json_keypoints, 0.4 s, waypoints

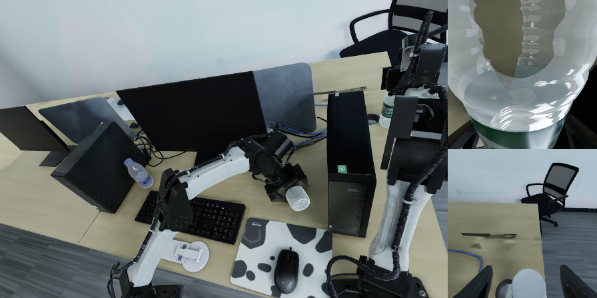R 554 -555 223, 95 -18 -26, -18 -98 0, 73. L 293 -175 34, -5 -41 -91, 27 -88 38, 88. Camera -148 -180 710, 70 26 -67, 5 -95 -32
{"right": {"points": [439.9, -533.7, 254.3, 562.2, -509.3, 222.7, 545.1, -600.6, 222.4]}, "left": {"points": [299.1, -125.4, 143.3, 307.3, -222.5, 55.0, 278.2, -127.4, 13.5]}}

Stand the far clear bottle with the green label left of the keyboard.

{"right": {"points": [439.7, -535.5, 249.9, 561.4, -510.3, 217.5, 545.4, -600.5, 216.8]}, "left": {"points": [300.2, -126.0, 139.1, 307.0, -220.2, 48.9, 278.8, -128.9, 10.3]}}
